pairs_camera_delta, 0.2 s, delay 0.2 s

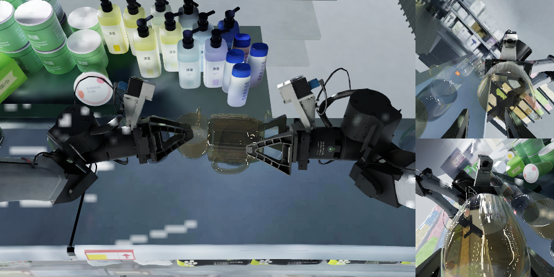R 81 5 563, -99 -3 14, 14 -31 94, 86. L -41 -12 592, 98 -17 7, 11 25 -96, 42. Camera 709, 2 -49 -87

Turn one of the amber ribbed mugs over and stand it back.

R: position x=-9 y=+0 z=-14 rotation rx=-3.1 ry=-10.5 rz=+4.0 grip=-18 | L: position x=+4 y=-4 z=-1 rotation rx=-0.1 ry=+0.1 rz=-0.6 grip=+1
